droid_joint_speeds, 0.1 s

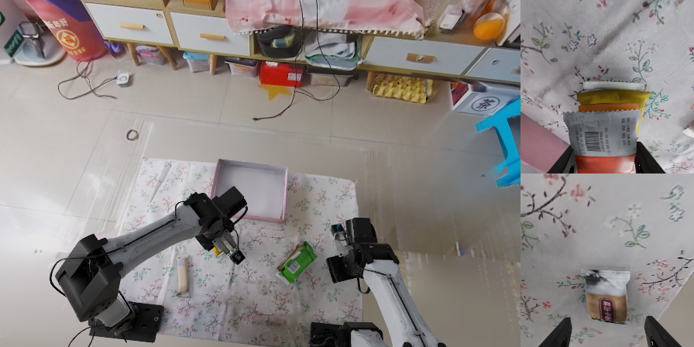R joints 5 75 40 -54 0 -14, 186 -296 40, 0 -1 -100, 32 -95 0, 64. L joints -43 105 75 -60 0 89, 239 86 62, 0 1 -100, -74 67 1, 49. Camera 70 -48 920, 41 3 -91, 10 -99 2

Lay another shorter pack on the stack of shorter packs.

[0.00, 0.00, 0.00, 0.00, 0.00, 0.00, 0.31, 0.00, 0.02, -0.04, 0.05, 0.00, 0.00, 0.50]
